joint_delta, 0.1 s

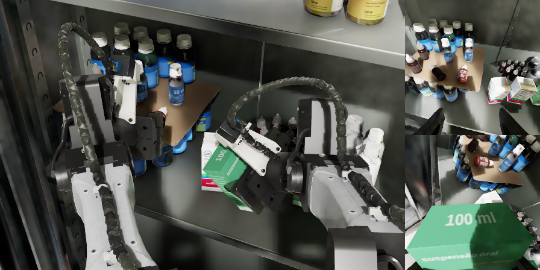R joints 21 74 49 -14 -33 -51, 306 87 170, 42 73 -54, 89 -22 39, 78. L joints 40 49 40 -15 28 8, 281 258 230, 92 16 -36, 19 -98 6, 67. Camera -271 -94 709, 72 32 -62, 40 -92 0

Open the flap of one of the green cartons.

R508520530467461469493 L520443419573670354499
